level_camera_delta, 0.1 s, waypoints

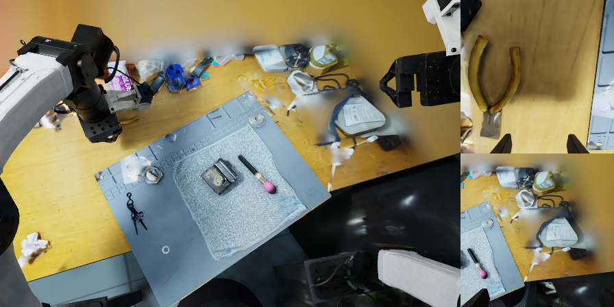R 310 410 272, -8 88 47, 98 -1 18, 95. L -225 663 287, -1 100 -1, 45 0 -89, 49. Camera 711, 6 94 34, 100 -7 0

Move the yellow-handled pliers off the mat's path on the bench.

L501500501500499500497
